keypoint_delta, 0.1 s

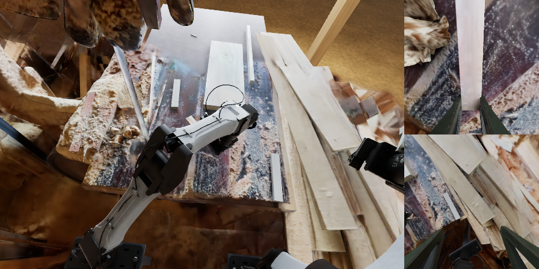R 423 392 184, 26 88 39, 83 1 -56, 92. L 100 656 378, -14 97 18, 79 0 61, 29. Camera 700, 6 83 55, 100 -7 0

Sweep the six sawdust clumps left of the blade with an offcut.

R500500500500500500500500500 L501497500477500482523500517
